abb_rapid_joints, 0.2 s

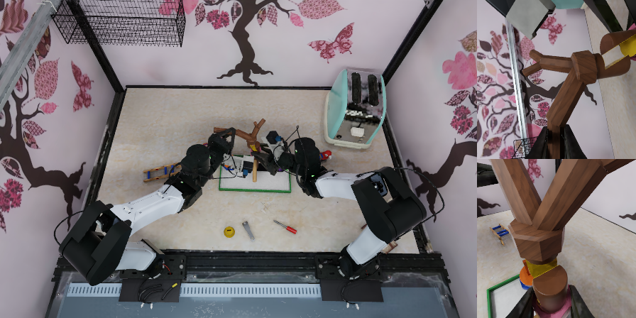R joints 29 98 37 43 -28 -8, 350 -24 136, 52 81 -27, 84 -54 -1, 35. L joints -37 79 36 37 -7 97, 352 60 233, 86 -50 -10, -2 17 -99, 16. Camera -120 42 918, 49 0 -87, 0 -100 0
T_ROB_R: MoveAbsJ [29.1,97.8,37.1,42.6,-28.4,-7.5], vmax, fine, tool0;
T_ROB_R: g_MoveTo 34.8;
T_ROB_L: MoveAbsJ [-36.8,79.5,35.9,37.4,-6.6,96.9], vmax, fine, tool0;
T_ROB_L: g_MoveTo 15.8;

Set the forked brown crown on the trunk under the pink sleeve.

T_ROB_R: g_MoveTo 30.0;
T_ROB_L: MoveAbsJ [-37.7,81.4,35.7,39.1,-7.0,96.2], vmax, fine, tool0;
T_ROB_L: g_MoveTo 0.0;
